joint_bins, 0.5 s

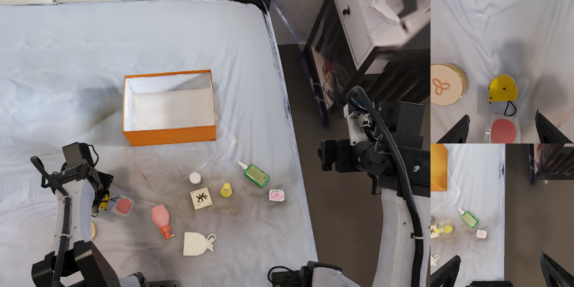R joints -13 78 98 -84 -6 -12, 279 -277 316, 47 0 -88, 1 -100 0, 92. L joints 18 91 59 -50 -10 -50, 273 355 81, 8 23 -97, 94 -34 0, 72. Camera 49 26 954, 39 -3 -92, -7 -100 0

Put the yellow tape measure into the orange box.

128 128 128 128 128 128 255 129 131 124 136 128 129 200
